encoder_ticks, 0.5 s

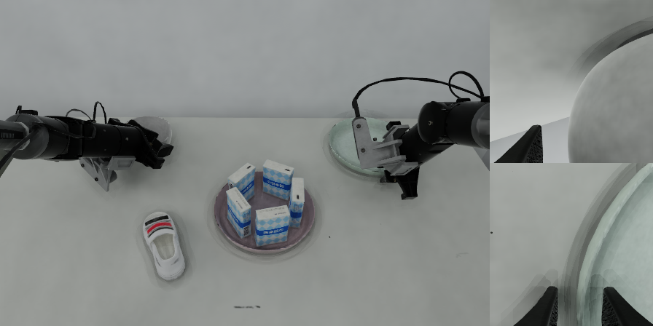R joints 3 124 -84 2 29 -91, 502 -256 23, 43 2 -90, 90 5 43, 28. L joints 0 129 -84 -86 27 -59, 556 198 52, 64 -47 -61, 67 73 14, 45. Camera 15 26 527, 71 0 -70, 0 -100 0
2079,3454,1098,2070,2377,1007,28,2044,3518,1088,1069,2359,1379,45

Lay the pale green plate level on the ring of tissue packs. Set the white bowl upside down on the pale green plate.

2079,3457,1096,2071,2369,1005,0,2042,3517,1090,1063,2361,1383,0
